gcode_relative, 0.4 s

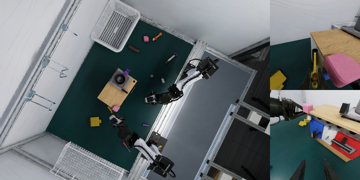R 223 29 156, 75 56 -35, 60 -80 1, 36. L 375 204 174, 88 -41 -24, -42 -91 0, 14. Camera 286 43 1378, 2 -4 -100, -89 -46 0

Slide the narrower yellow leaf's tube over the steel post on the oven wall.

T1 G91 G1 X0.0 Y0.0 Z0.0 A0.0 B0.0 C0.0 S36.1
T2 G91 G1 X1.3 Y-0.8 Z-30.9 A-0.3 B-0.6 C0.0 S0.0
